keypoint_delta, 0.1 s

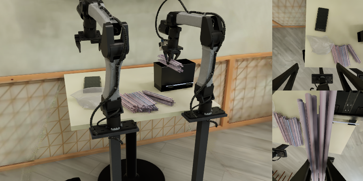R 187 395 1388, -7 100 7, 88 3 47, 29. L -227 296 1271, -14 89 44, 95 -1 31, 93. Camera 613, 0 37 93, 100 0 0

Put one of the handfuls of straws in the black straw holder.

R515493536523500530475500483 L500500500504500502496500499
